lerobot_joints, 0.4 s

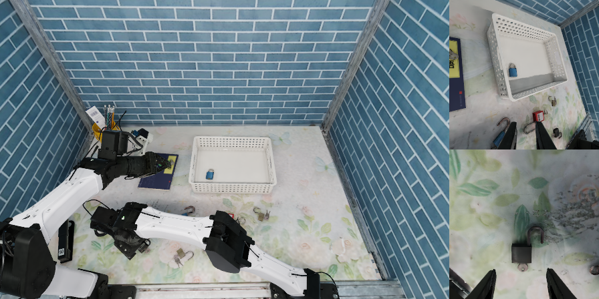R joints 75 145 136 -67 7 22, 156 217 63, 16 19 -97, 79 -62 1, 58. L joints -12 83 62 -24 34 -24, 358 133 209, 46 -66 -59, -23 -73 65, 21. Camera -130 -51 868, 64 -2 -77, -1 -100 1
{"right_j1.pos": 75.0, "right_j2.pos": 145.0, "right_j3.pos": 136.0, "right_j4.pos": -67.3, "right_j5.pos": 7.2, "right_j6.pos": 22.0, "right_grip.pos": 63, "left_j1.pos": -11.8, "left_j2.pos": 82.7, "left_j3.pos": 62.0, "left_j4.pos": -24.2, "left_j5.pos": 34.0, "left_j6.pos": -24.2, "left_grip.pos": 23}

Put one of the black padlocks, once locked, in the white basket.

{"right_j1.pos": 75.0, "right_j2.pos": 144.8, "right_j3.pos": 134.1, "right_j4.pos": -66.0, "right_j5.pos": 7.2, "right_j6.pos": 22.3, "right_grip.pos": 63, "left_j1.pos": -11.8, "left_j2.pos": 82.7, "left_j3.pos": 61.9, "left_j4.pos": -24.2, "left_j5.pos": 34.0, "left_j6.pos": -23.9, "left_grip.pos": 22}
